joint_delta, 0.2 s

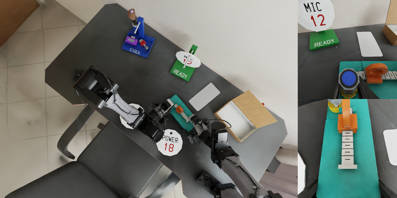R joints 47 85 25 8 -20 -24, 165 -129 20, 13 66 -74, 98 -22 -2, 82. L joints -88 115 56 1 -66 -56, 171 23 61, 92 -19 -34, -20 -98 -1, 28. Camera -6 7 952, 15 12 -98, 63 -78 0

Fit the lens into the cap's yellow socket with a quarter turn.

R500500493496510499483 L500500500499501500483
